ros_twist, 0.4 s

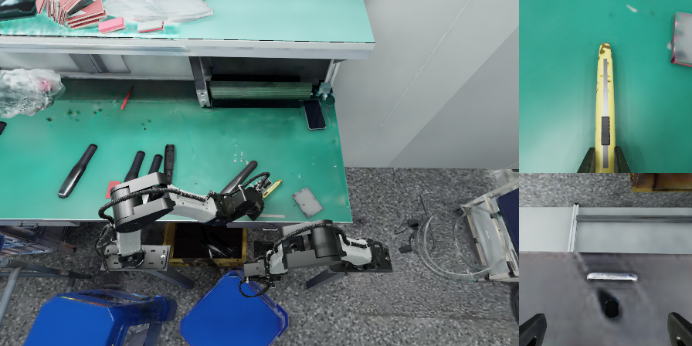R 85 -88 -108, 69 -1 -72, 0 100 -2, 93. L 208 -40 15, 52 -52 -67, -71 -71 0, 14. Camera -168 -17 951, 45 -2 -89, 0 -100 2

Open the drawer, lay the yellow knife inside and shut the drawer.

right_twist: {linear: {x: 0.004, y: 0.008, z: -0.039}, angular: {x: -0.01, y: 0.00, z: 0.00}}
right_gripper: {position: 0.094}
left_twist: {linear: {x: 0.000, y: 0.000, z: 0.000}, angular: {x: 0.00, y: 0.00, z: 0.00}}
left_gripper: {position: 0.000}
